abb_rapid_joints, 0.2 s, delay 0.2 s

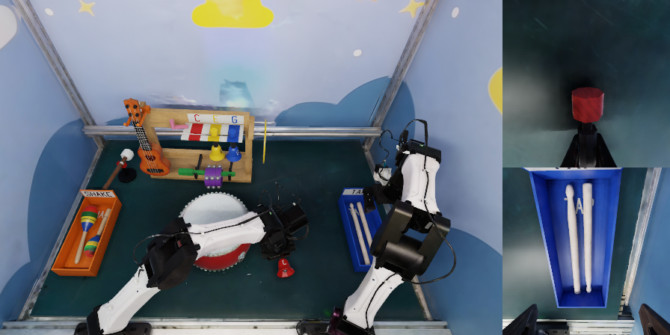R joints -26 109 100 -82 1 -27, 317 -466 155, -1 0 -100, 0 -100 0, 95. L joints -62 138 115 -53 4 -74, 232 -164 26, 6 -23 -97, 17 -96 24, 16. Camera -130 -60 893, 64 -1 -77, 0 -100 1
T_ROB_R: MoveAbsJ [-26.2,109.1,100.0,-81.9,0.5,-26.8], vmax, fine, tool0;
T_ROB_R: g_MoveTo 95.1;
T_ROB_L: MoveAbsJ [-62.1,137.7,114.9,-53.4,3.7,-73.6], vmax, fine, tool0;
T_ROB_L: g_MoveTo 15.6;

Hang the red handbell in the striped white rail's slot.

T_ROB_R: g_MoveTo 95.3;
T_ROB_L: MoveAbsJ [-59.6,124.6,105.7,-45.1,1.4,-71.1], vmax, fine, tool0;
T_ROB_L: g_MoveTo 0.0;
